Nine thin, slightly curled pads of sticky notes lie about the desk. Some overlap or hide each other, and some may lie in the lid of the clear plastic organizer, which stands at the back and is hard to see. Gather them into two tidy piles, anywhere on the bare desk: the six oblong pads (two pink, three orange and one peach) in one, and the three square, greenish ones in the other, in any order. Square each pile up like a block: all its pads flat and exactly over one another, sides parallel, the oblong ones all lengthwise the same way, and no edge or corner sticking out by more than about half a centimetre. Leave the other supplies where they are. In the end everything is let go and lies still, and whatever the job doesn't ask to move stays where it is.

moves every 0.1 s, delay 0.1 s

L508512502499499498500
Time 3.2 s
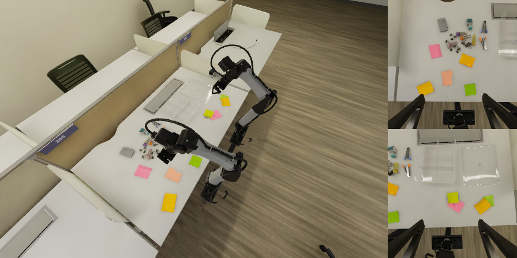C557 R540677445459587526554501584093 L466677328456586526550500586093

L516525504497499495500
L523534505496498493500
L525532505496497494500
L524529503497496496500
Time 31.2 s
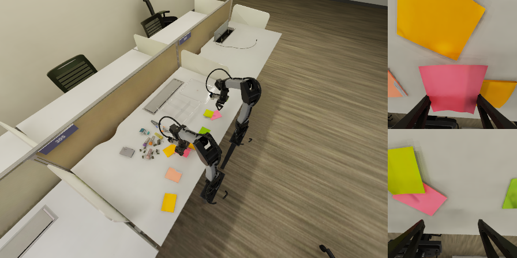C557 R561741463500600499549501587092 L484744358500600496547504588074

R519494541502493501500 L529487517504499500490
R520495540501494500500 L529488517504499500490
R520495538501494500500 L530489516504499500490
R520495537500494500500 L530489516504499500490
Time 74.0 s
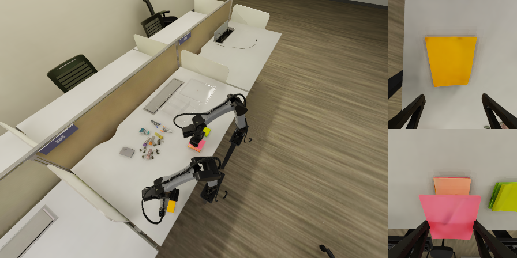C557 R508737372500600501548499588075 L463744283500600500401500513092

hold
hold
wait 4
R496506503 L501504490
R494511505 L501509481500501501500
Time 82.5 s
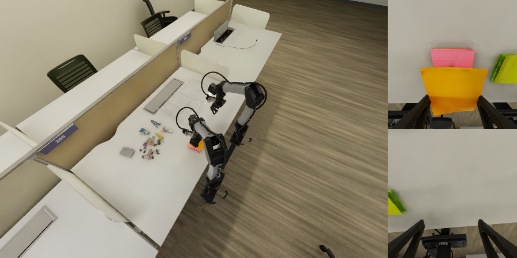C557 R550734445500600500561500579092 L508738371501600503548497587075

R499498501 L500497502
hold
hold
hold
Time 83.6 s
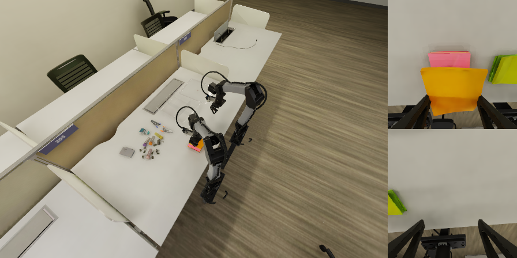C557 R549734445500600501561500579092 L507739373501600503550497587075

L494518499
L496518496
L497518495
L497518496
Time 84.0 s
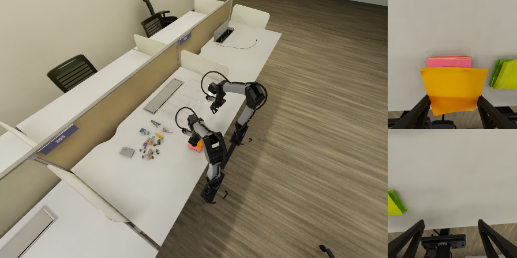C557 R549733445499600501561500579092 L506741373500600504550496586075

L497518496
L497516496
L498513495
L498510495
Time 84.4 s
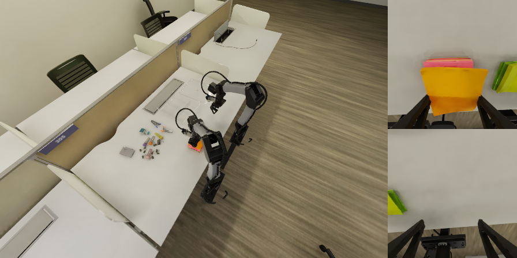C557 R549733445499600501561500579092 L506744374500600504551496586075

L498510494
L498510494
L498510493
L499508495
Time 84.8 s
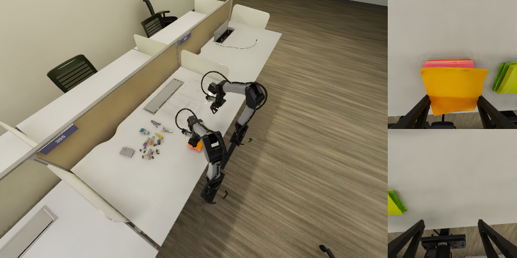C557 R549733445499600501561500579092 L506745373500600504550496587075

L499504497
hold
hold
hold
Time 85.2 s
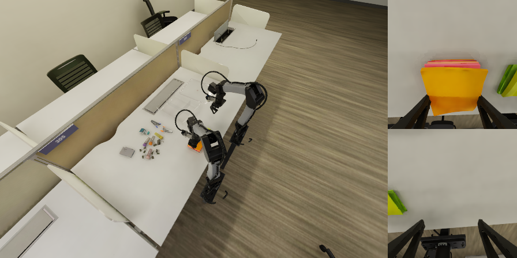C557 R549733445499600501561500579092 L505746373501600503550497587075

hold
L500500499500500499519
L500500500500500499519
L501500500500500499514
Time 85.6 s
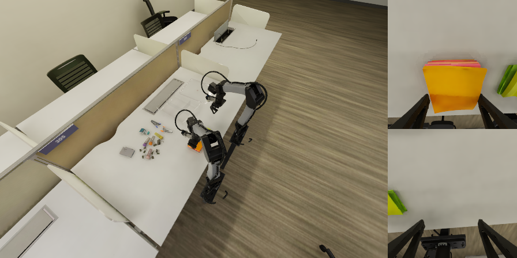C557 R549733445499600501561500579092 L505746372501600503549497587092

hold
hold
hold
L502488501
L503477501500501500500
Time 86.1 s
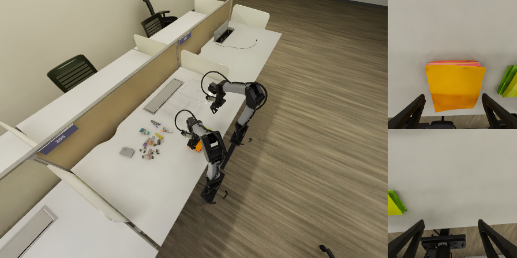C557 R549733445499600501561500579092 L505746372501600503549497587092

L503466501
L503458502
L507455498501500502500
L513455493
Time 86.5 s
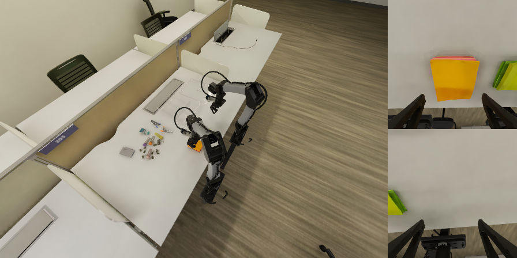C557 R549733445499600501561500579092 L505738372501600502550498587092

L519458489500500502500
L521462486499499502500
L514471489499498502500
L507479493500498502500
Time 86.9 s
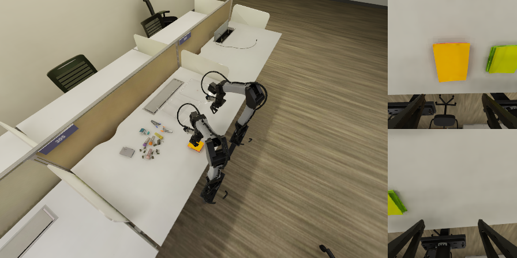C557 R549733445499600501561500579092 L511730370502600500552499585092

L501486496501497503500
L499488499502498503500
L499488501503498503500
L499488501503498503500
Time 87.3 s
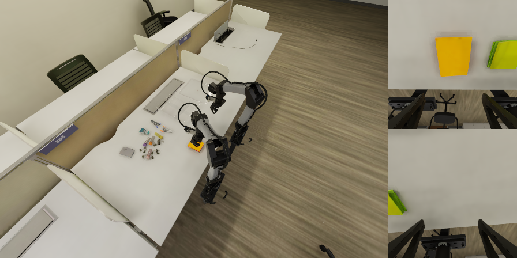C557 R549733445499600501561500579092 L512729368502600498551501586092

L499489501503499502500
L499492502
L500496502
hold
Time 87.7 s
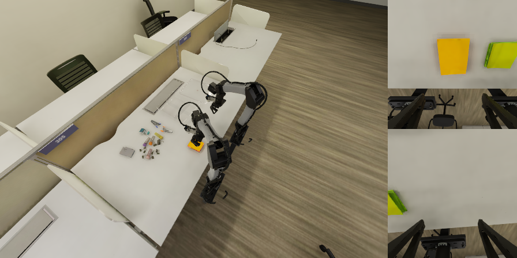C557 R549733445499600501561500579092 L511726369499600501550499587092

hold
hold
hold
hold
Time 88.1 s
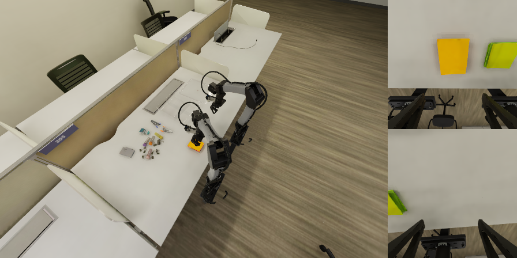C557 R549733445499600501561500579092 L512726369499600501550499587092

hold
hold
hold
hold
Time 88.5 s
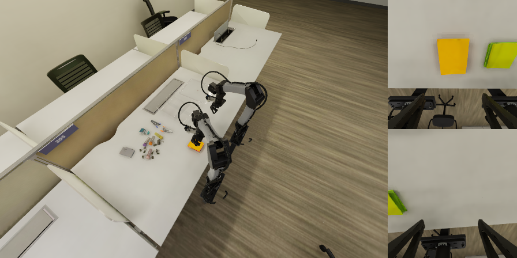C557 R549733445499600501561500579092 L512726369499600501550499587092

hold
hold
hold
hold
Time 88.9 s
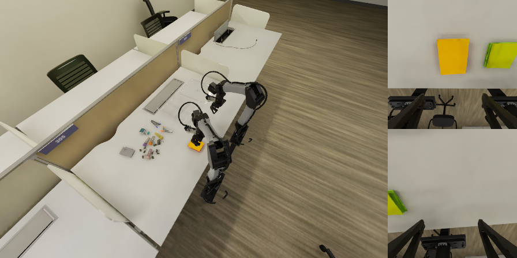C557 R549733445499600501561500579092 L512726369499600501550499587092

done
